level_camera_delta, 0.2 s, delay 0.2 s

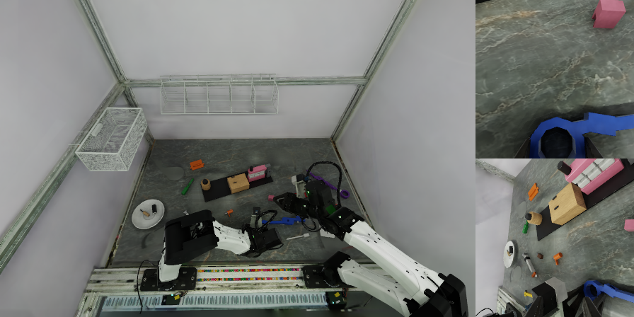R 167 685 352, -63 58 52, 70 71 7, 33. L 90 853 312, 14 71 69, 99 -7 -12, 42. Camera 871, 1 77 64, 100 -1 0

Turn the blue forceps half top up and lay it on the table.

R500499501500500500501 L476481498494503498488
